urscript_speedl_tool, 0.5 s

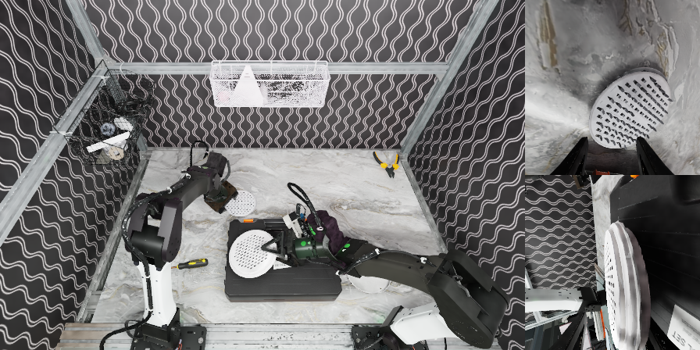R 22 745 329, -90 42 10, 42 91 -2, 52. L -121 823 549, 25 94 25, 64 -35 68, 49. Camera 879, 0 77 64, 100 0 0

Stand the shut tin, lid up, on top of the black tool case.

speedl(in_tool([-0.003, 0.028, -0.029, -0.22, -0.02, 0.00]), a=5) # right
rq_move(104) # right
speedl(in_tool([0.000, 0.000, 0.000, 0.00, 0.00, 0.00]), a=5) # left
rq_move(127) # left
